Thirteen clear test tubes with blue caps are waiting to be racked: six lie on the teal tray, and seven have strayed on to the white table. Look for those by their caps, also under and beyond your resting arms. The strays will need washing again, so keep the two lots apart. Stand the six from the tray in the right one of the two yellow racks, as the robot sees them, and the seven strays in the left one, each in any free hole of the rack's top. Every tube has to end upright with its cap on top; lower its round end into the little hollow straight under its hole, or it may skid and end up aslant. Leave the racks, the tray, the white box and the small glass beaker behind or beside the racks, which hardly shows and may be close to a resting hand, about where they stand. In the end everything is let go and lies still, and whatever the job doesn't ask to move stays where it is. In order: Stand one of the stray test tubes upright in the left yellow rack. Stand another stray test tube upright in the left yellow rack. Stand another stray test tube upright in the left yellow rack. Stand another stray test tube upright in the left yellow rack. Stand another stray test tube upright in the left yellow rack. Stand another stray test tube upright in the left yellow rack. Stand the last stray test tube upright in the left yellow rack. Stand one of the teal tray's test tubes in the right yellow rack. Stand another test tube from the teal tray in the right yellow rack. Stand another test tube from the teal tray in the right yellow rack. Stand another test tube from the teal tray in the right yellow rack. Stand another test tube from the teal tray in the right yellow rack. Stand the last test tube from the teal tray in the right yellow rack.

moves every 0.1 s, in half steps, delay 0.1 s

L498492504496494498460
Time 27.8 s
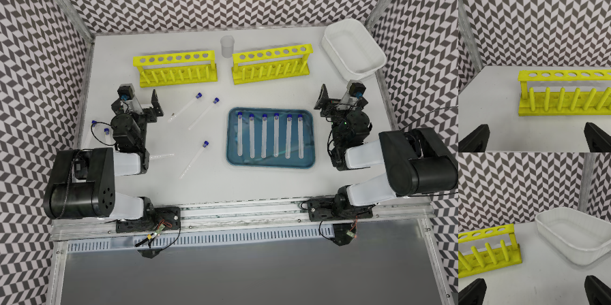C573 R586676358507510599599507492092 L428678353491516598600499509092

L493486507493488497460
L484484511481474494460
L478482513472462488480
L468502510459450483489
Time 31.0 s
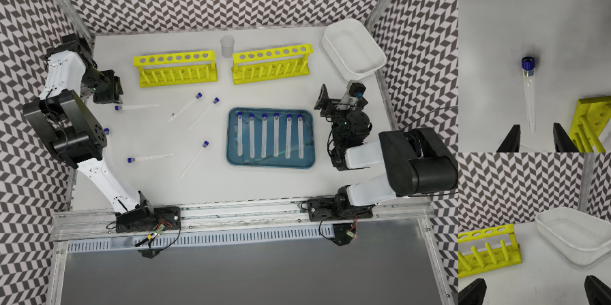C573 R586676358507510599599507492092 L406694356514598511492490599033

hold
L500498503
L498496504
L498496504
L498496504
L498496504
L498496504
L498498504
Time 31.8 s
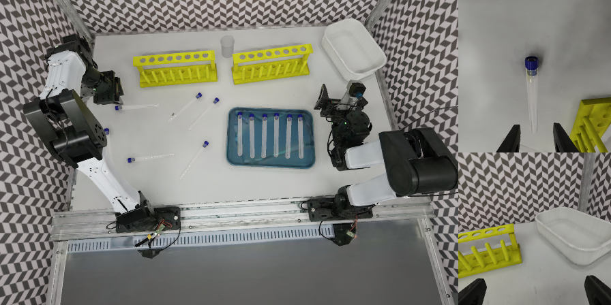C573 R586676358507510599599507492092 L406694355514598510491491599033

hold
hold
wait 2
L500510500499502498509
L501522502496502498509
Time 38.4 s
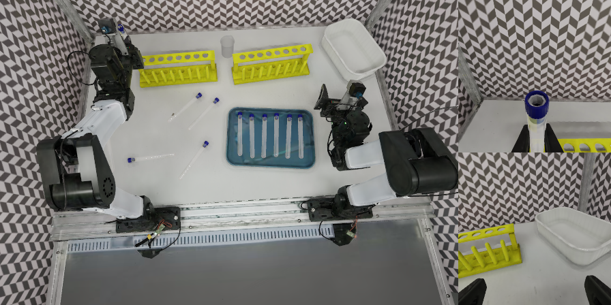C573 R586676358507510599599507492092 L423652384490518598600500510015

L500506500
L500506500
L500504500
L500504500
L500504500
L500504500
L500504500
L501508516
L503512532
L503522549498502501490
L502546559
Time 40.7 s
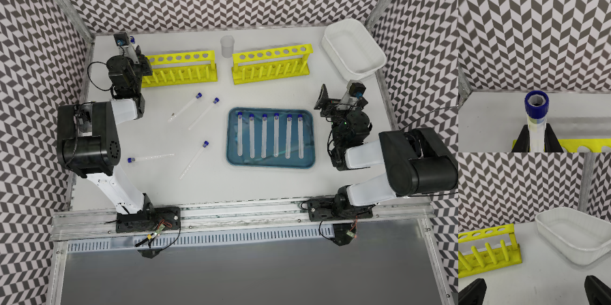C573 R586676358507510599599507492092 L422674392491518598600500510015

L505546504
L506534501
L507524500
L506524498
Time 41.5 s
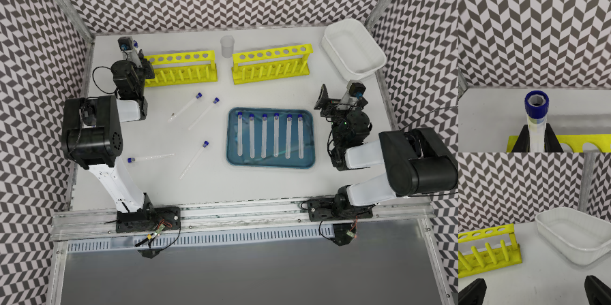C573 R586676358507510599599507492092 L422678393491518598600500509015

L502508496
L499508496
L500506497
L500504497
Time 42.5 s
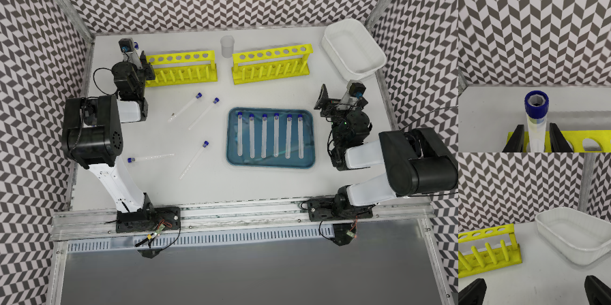C573 R586676358507510599599507492092 L423679392491519598600500509026

L517452444496504501500
L527432427493508500500
L551436433478516501500
L570460443461522500500
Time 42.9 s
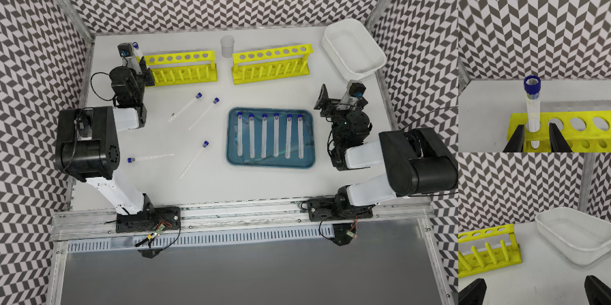C573 R586676358507510599599507492092 L426672383493522597600501507026

L589512452438530502500
L596552452420534505500
L599562446412536510500
L601562432407536514500
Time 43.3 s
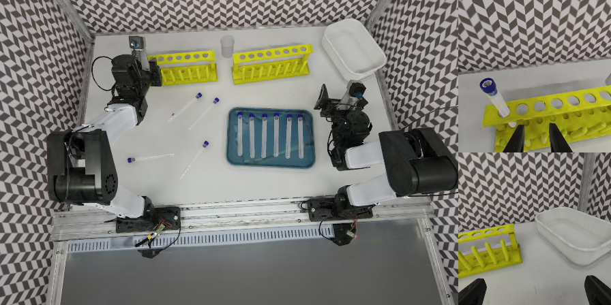C573 R586676358507510599599507492092 L440673379508548587599502490026

L605558419406538519500
L603564413402538524500
L603582403394538533500
L600588396391538540500
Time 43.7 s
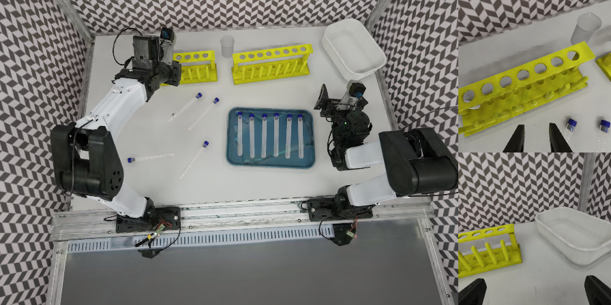C573 R586676358507510599599507492092 L460677374518578559594503467026

L588578392398536547500
L571564389405534549500
L546550395420528549500
L526540404432522545500
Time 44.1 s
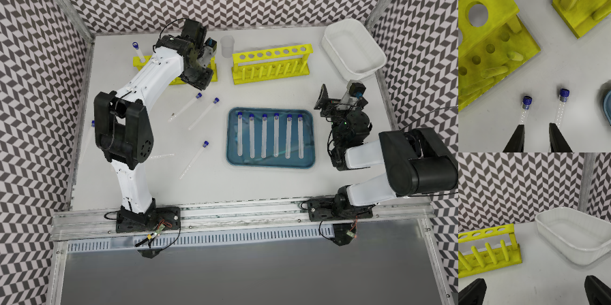C573 R586676358507510599599507492092 L480688366510598520585502447026

L500536412446514538500
L483532427459508531500
L473516443472504522500
L475500464481500515500
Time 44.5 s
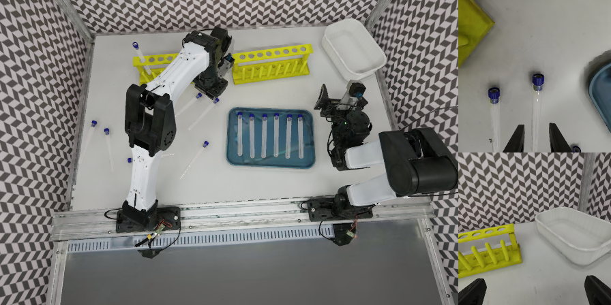C573 R586676358507510599599507492092 L483695358498600500580502440026

L480490478488500511500
L483490483491500509500
L483492483491500509500
L483494483491498509500
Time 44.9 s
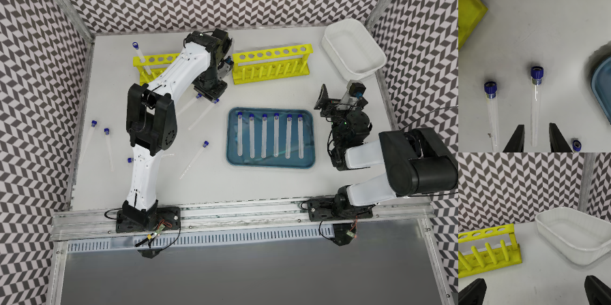C573 R586676358507510599599507492092 L482695357496600498580502440026

L484494484493498507500
L489496488495498506500
L493498490
L497498495
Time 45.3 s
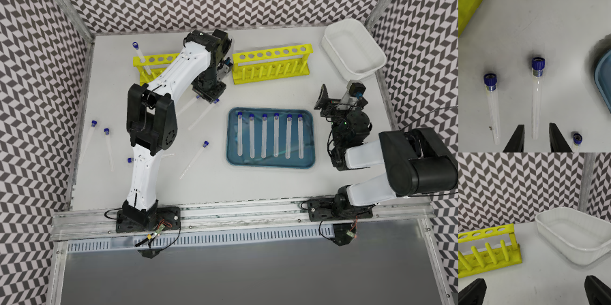C573 R586676358507510599599507492092 L481694355493600495580503440026

hold
hold
hold
hold
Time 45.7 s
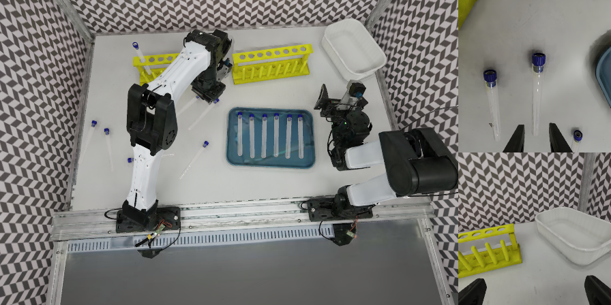C573 R586676358507510599599507492092 L480694355492600495580503440026

L501512502498500501517
L501522502496502501517
L500546500491506504509
L499564498487508506500
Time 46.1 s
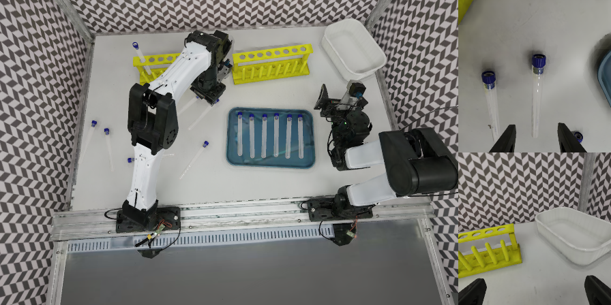C573 R586676358507510599599507492092 L480697355491599493580503440042

L500570500489508505500
L501566502491508504500
L501546504496506501500
L501532504497506500500
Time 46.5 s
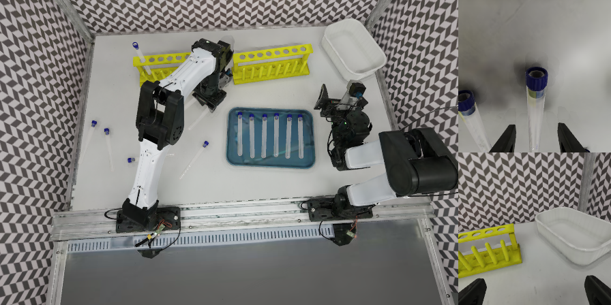C573 R586676358507510599599507492092 L480708354488598485579501439042

L501518504
L502510503
L504506502
L503506500
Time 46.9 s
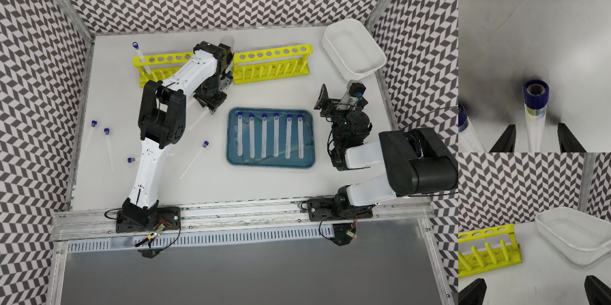C573 R586676358507510599599507492092 L480709354488598485578501438042

L501504502
L501504502
L501504502
L502504499
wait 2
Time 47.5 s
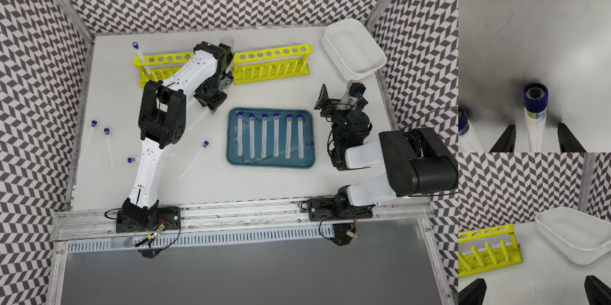C573 R586676358507510599599507492092 L480710355488598486577501437042

L499502496
L499502496
L499502496
L498502497498500501460
L498502497498500501460
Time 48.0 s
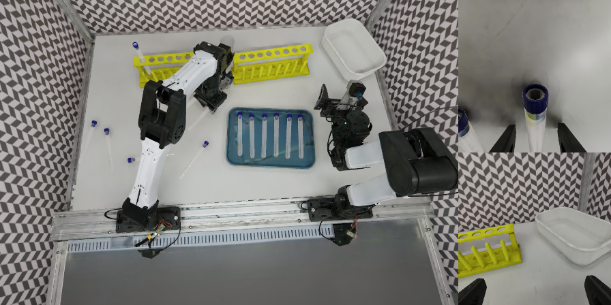C573 R586676358507510599599507492092 L480710355488598486577501437020

L499502498498500501480
L499502498500500500486
L497480500502498499486
L497458502503496498486
L493420522520492486490
L490382541536488478490
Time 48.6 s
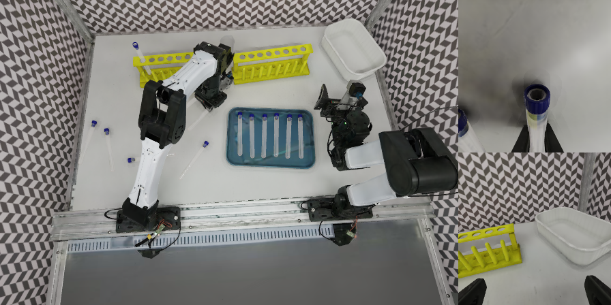C573 R586676358507510599599507492092 L480709354488598486577500437015

L467350565561478462490
L453330587585468450490
L434332588597462447490
L430338595603460445490
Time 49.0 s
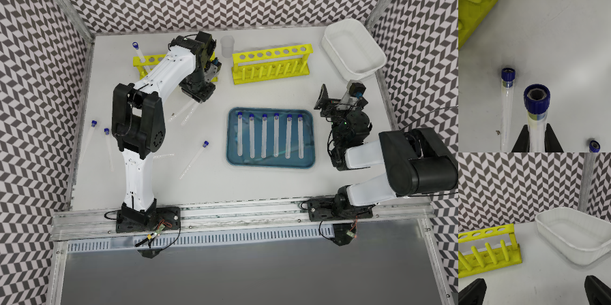C573 R586676358507510599599507492092 L469692358503599511586503449015

L432342599608460449490
L432338599610460452490
L430330598617460457490
L424318597621460464490
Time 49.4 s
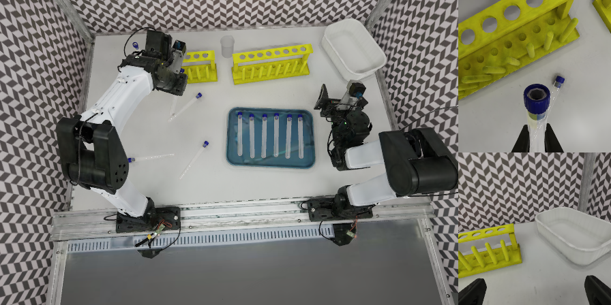C573 R586676358507510599599507492092 L454678365513584552596503471015

L419316591623460470490
L416316583624460474490
L418332572614462481490
L419342562606462487490
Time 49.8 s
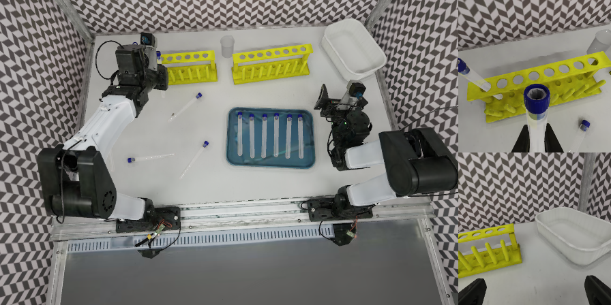C573 R586676358507510599599507492092 L441668373506554584600502492015

L430354561590466493490
L440368561577472498490
L459406556552480498490
L472440547533486499490
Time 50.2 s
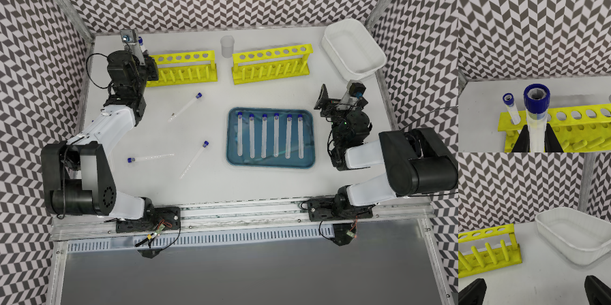C573 R586676358507510599599507492092 L433661380494530595600502506015

L483440531528490498490
L488426525528494498490
L489414520529494497490
L491414519529496497490
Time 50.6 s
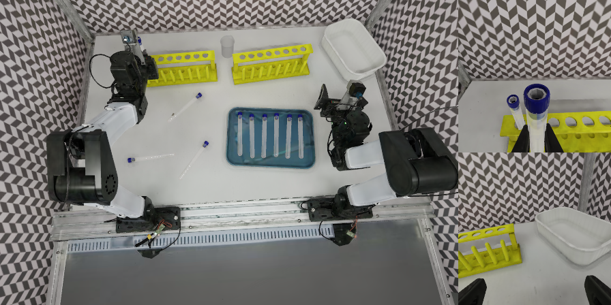C573 R586676358507510599599507492092 L431664382492531595600502508015

L493416517528496498490
L491420516528496498490
L492426513526496499490
L495444506519498499490
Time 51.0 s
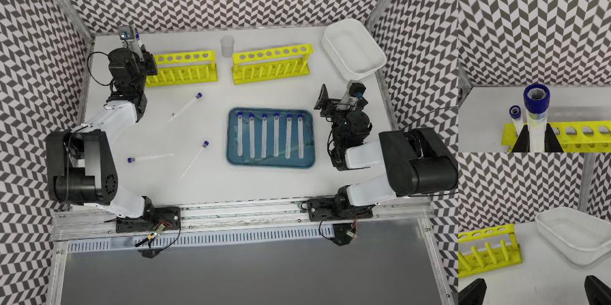C573 R586676358507510599599507492092 L431658384491524597600501509015

L497464502512498499490
L500476500507500500490
L500484497
L502490496
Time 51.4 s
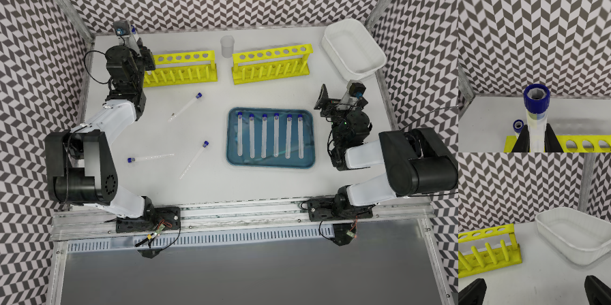C573 R586676358507510599599507492092 L430654385490519598599500510015

L500496497
hold
L502508499
L502508499
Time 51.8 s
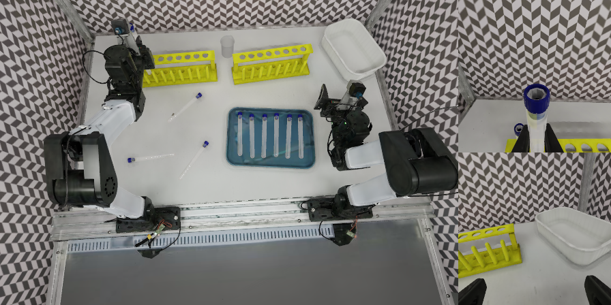C573 R586676358507510599599507492092 L430653385490518598599500510015

L502508499
L502508499
L502508499
L502508499
L502508499
L502508499
L501510516
L503514532
L503524549
L505536563
L506552540
L504554517
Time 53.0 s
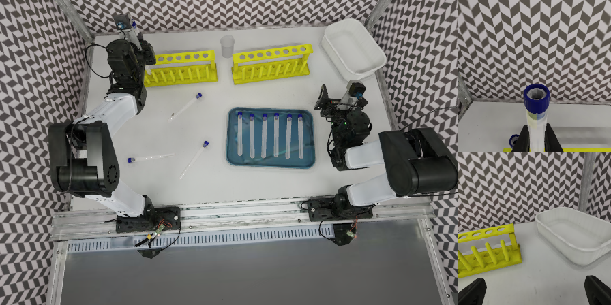C573 R586676358507510599599507492092 L430657391490520598599500510015

L502552503
L503560500
L505574504
L505580504497502500490
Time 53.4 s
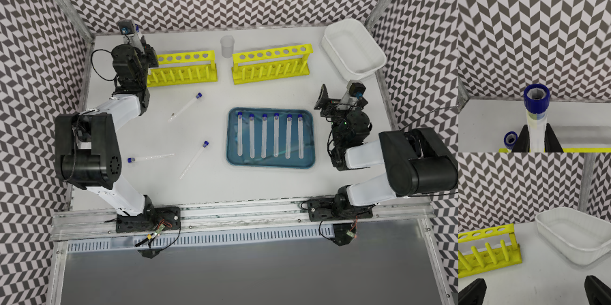C573 R586676358507510599599507492092 L430662392490517598599500510015

L503586500
L503580500
L503574500
L501572502
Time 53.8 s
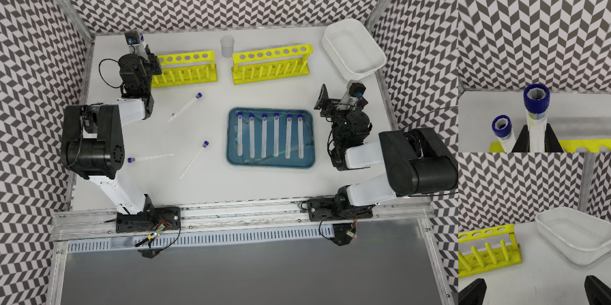C573 R586676358507510599599507492092 L430673392490519598599500510015

L502560506
L501550512
L501534509
L500522507
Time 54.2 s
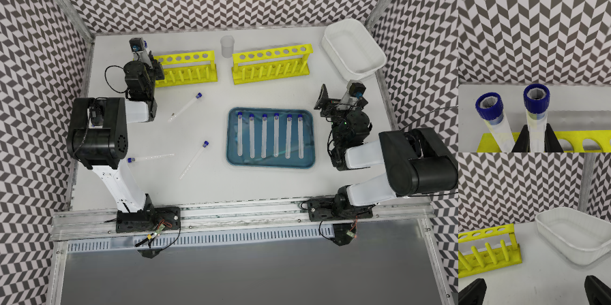C573 R586676358507510599599507492092 L430680392490520597599500510015

L502512506
L501512504
L501514504
L501514504
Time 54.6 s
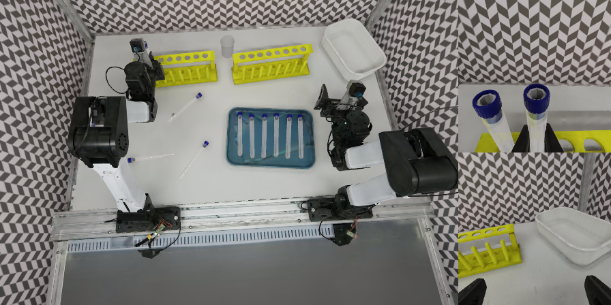C573 R586676358507510599599507492092 L430679393490519598599500510015

L501514504
L501510504
L501506502
L501506502
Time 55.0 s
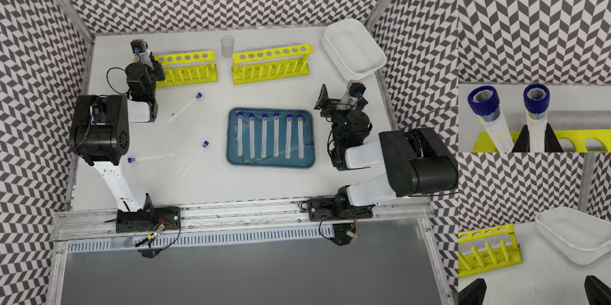C573 R586676358507510599599507492092 L430681393490518598599500510015

L500506500
L500506500
L500504500
L500504500
L500504500
L502504499
L502504499
L502504499
L502506499498500501514
L500504500498500501511
L502486486500500500509
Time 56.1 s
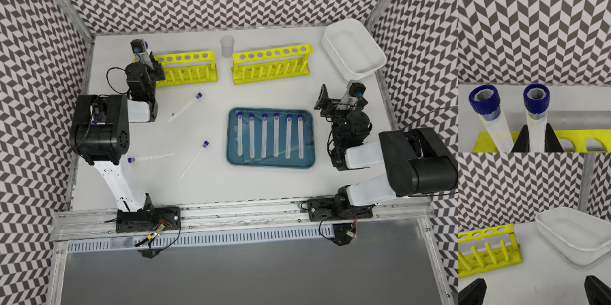C573 R586676358507510599599507492092 L430681393491519598600500510026

L505462472503500500500
L498450438497498500500
L492438408493498500500
L473444395479494498500
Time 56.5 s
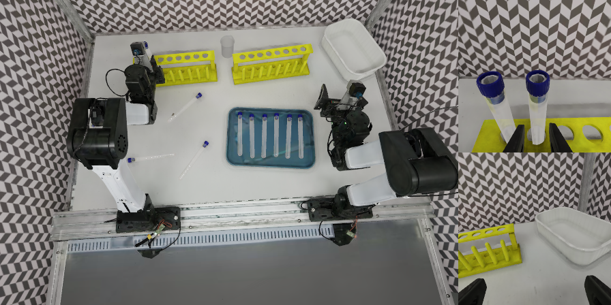C573 R586676358507510599599507492092 L430679386491523597600500510026

L458466395464492498500
L442502399446492496500
L439538396431492495500
L439566389417492490500
